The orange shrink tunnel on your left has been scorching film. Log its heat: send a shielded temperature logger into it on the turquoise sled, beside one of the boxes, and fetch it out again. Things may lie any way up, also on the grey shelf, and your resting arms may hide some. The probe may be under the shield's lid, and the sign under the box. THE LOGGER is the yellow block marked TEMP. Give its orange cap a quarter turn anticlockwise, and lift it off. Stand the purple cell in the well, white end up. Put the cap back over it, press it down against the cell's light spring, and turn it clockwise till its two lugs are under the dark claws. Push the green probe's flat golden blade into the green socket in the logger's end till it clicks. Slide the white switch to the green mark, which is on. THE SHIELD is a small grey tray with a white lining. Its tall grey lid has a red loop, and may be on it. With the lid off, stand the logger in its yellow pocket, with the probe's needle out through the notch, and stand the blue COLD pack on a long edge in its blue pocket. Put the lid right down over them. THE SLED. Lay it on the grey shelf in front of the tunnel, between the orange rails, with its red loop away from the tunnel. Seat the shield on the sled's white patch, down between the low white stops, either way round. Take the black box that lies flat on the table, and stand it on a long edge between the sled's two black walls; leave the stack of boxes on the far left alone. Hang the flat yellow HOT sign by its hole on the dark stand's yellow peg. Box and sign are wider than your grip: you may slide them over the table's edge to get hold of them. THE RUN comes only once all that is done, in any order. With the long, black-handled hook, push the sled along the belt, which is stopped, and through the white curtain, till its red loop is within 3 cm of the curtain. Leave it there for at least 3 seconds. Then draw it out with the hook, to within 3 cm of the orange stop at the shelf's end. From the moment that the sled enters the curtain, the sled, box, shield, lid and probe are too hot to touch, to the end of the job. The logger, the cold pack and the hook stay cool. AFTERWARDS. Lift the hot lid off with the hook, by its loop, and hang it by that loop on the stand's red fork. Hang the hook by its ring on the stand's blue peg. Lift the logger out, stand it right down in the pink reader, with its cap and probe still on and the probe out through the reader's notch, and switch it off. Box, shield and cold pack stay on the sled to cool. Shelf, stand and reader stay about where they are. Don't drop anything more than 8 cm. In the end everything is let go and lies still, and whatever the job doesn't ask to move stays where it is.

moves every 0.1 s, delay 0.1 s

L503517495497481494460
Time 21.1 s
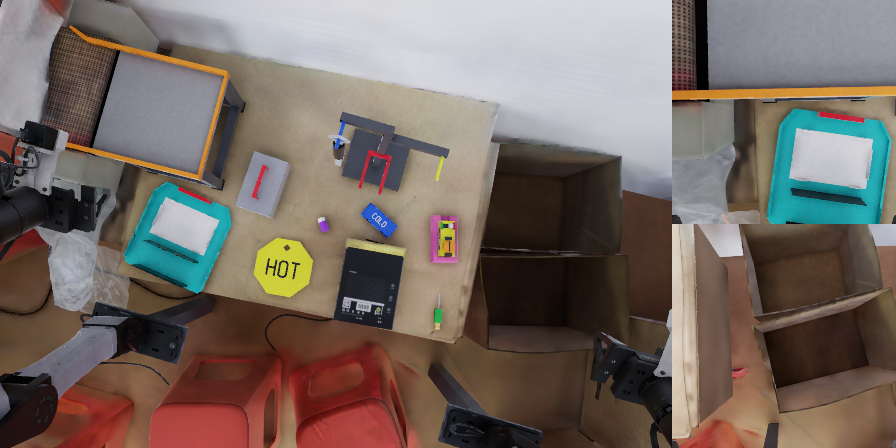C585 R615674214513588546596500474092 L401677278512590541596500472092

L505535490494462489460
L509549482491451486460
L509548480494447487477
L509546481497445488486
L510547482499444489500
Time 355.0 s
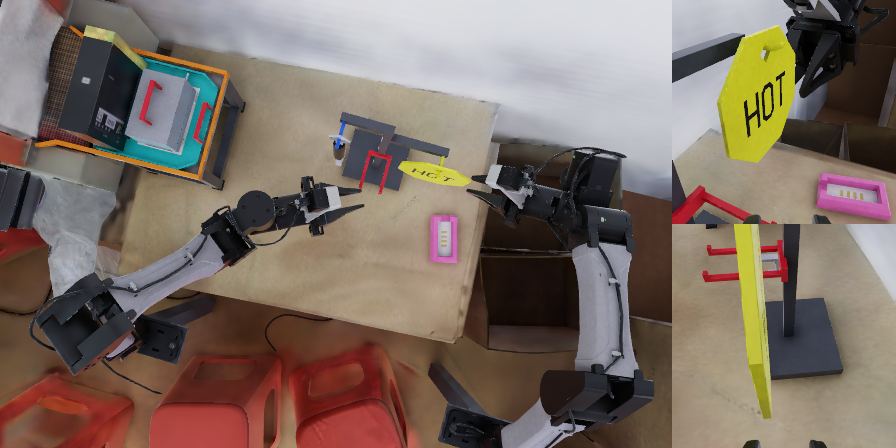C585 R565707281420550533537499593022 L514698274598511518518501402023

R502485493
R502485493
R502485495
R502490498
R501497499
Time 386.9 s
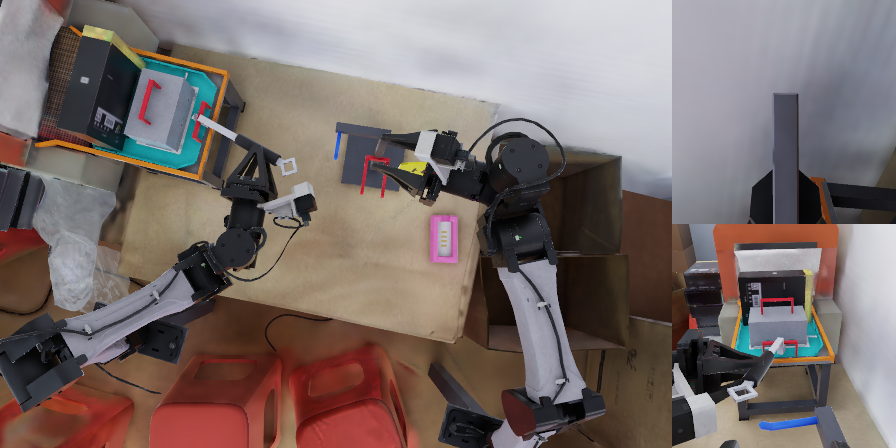C585 R519662287406510532532500595040 L470690295518508598518598488020

L461497516501495502490
L458499519501492502490
L458501520501491503490
L457503520500491503490
L457503520500491503490
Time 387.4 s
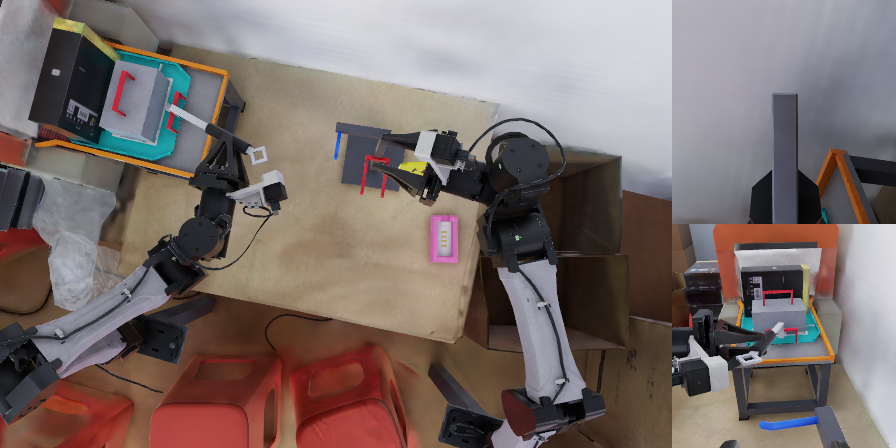C585 R519662287406510532532500595040 L457688300515507599520598490020

L457503520500490503490
L458503520500490503490
L458503520500490503490
L458503520500491503490
L458503519500491503490
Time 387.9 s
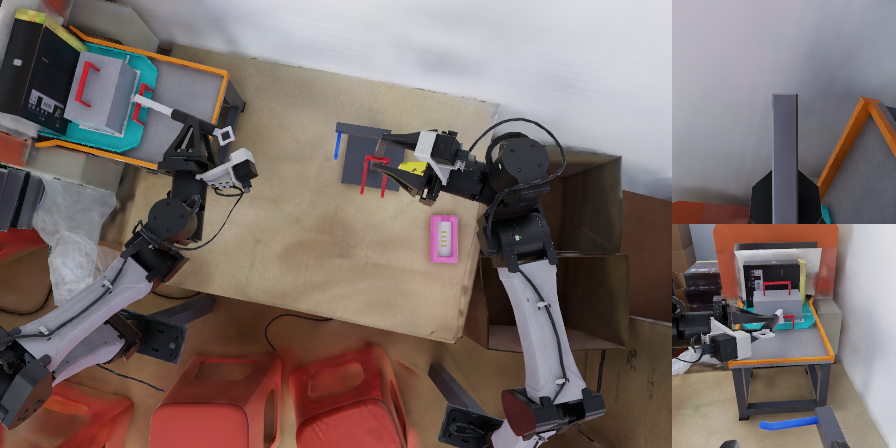C585 R519662287406510532532500595040 L442688307506507600520598491020

L458502519500491503490
L459502518500491502490
L461502518500492502490
L462502518500493502490
L462502518500494503490
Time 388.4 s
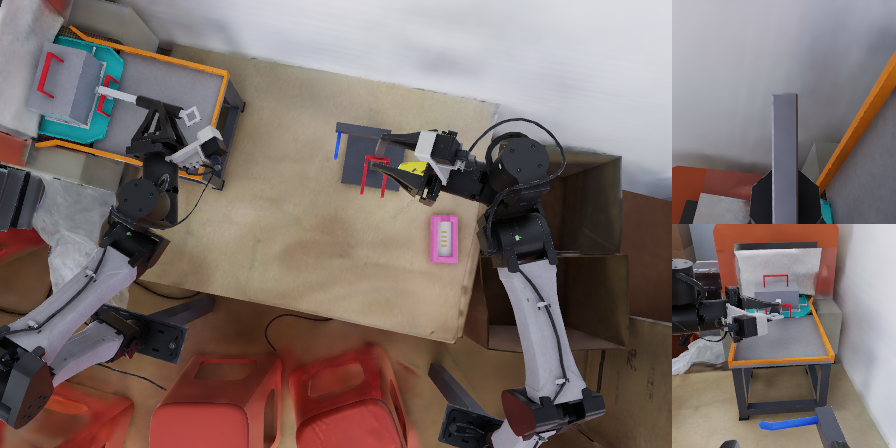C585 R519662287406510532532500595040 L427688314496508600521598493020

L462502517500495503490
L462502516500497503490
L464502514500498502490
L476502510
L480502508
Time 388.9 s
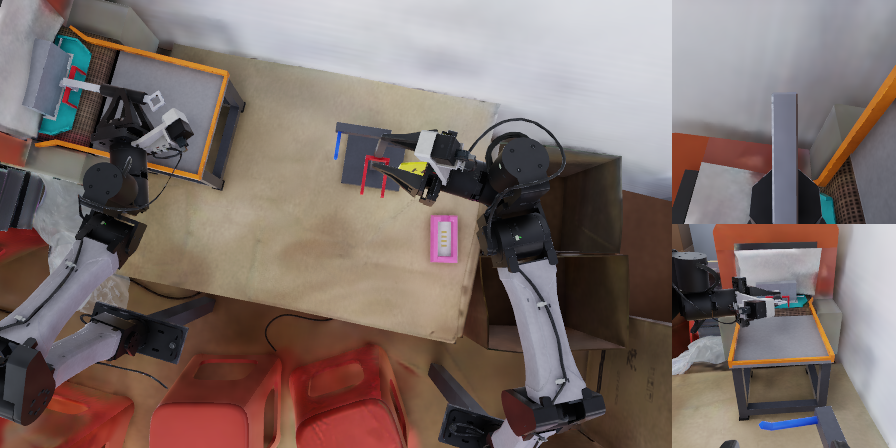C585 R519662287406510532532500595040 L412688320490508599521598495020

L483502507
L485502506500500502490
L484502506
L485502505
L486502505
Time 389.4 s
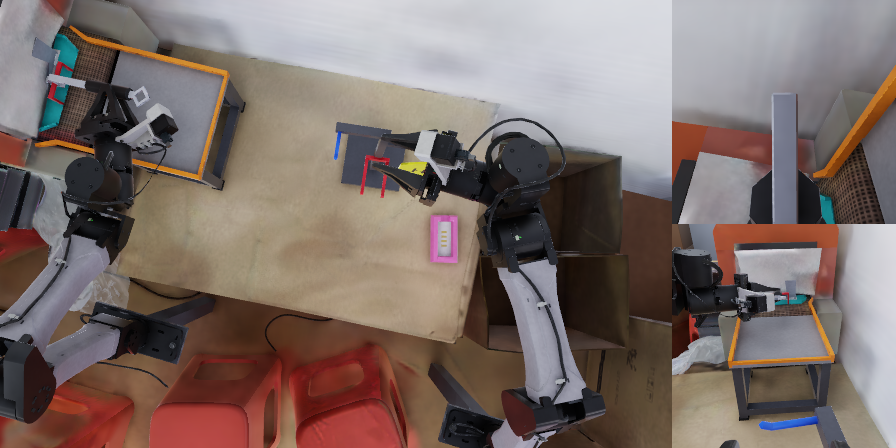C585 R519662287406510532532500595040 L406688321491508599521598494020

L485502505
L486502504500498502490
L486502504500497502490
L485503504500497502490
L484503504500496502490
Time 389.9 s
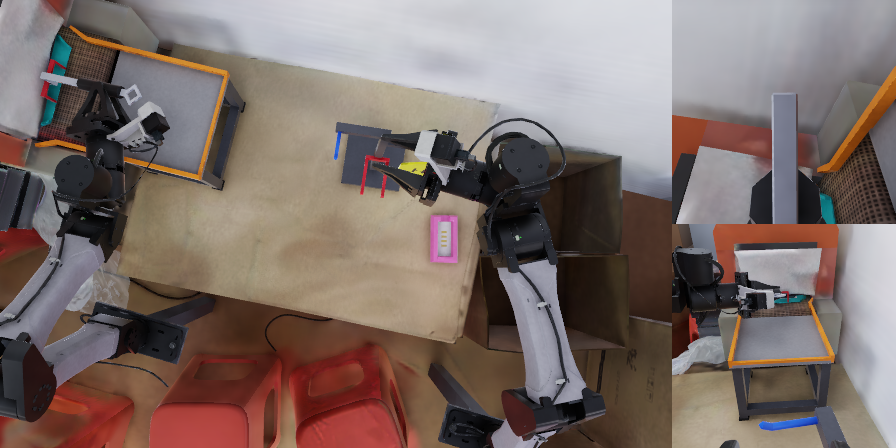C585 R519661287406510532532500595040 L403688322491508599521598494020

L486503504500496502490
L489503503500497502490
L492503503500497502490
L492503503500497502490
L492503503500497502490
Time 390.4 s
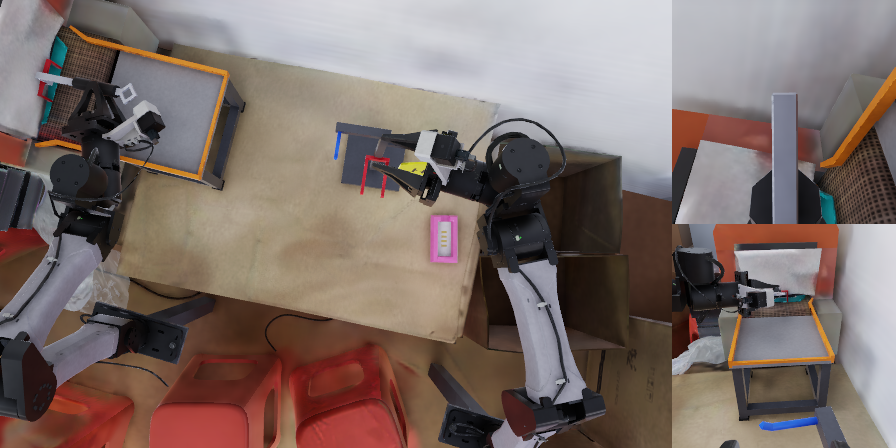C585 R519661287406510532532500595040 L401688322490508599521598495020

L492503503500497502490
L493503503500497502490
L495503503
L497503502
L498503502
L498502501
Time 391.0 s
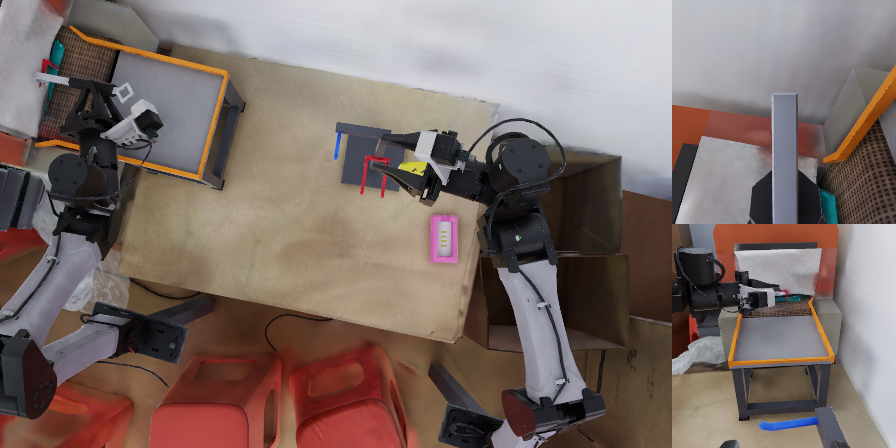C585 R519661287406510532532500595040 L400688323489507599519598495020

L499502501
L499502500
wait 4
L500499499
L501497498500500500490
L502494497501501499490
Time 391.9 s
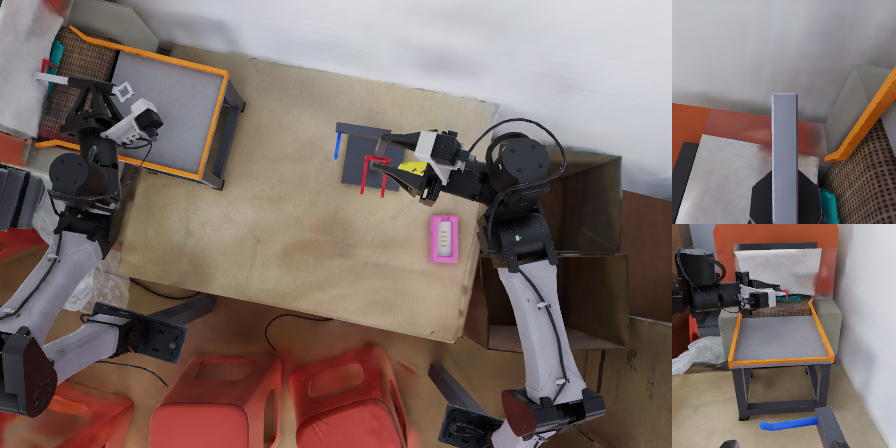C585 R519661287406510532532500595040 L399688323488507599519598496020

L503492496
L503493496
L502493496
L503493496
L503493496
L502493496
L503493496
L503493496
L502493496
L503495498
L504497499
